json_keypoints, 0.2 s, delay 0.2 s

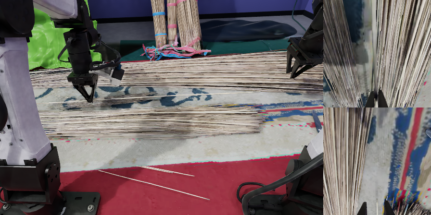R 366 -372 110, 16 3 -99, -98 -13 -16, 18. L 309 246 54, -21 -2 -98, -97 -10 21, 3. Camera -164 6 432, 75 3 -66, 2 -100 -2
{"right": {"points": [347.5, -376.4, 228.4, 384.9, -369.8, 113.0, 347.5, -374.7, 106.9]}, "left": {"points": [334.1, 248.1, 171.3, 297.9, 244.4, 56.4, 320.6, 246.8, 51.5]}}

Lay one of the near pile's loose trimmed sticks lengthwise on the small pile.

{"right": {"points": [347.5, -376.5, 228.4, 384.9, -369.8, 113.0, 347.5, -374.7, 106.9]}, "left": {"points": [347.8, 248.0, 203.3, 313.1, 244.9, 88.0, 332.6, 246.8, 83.9]}}
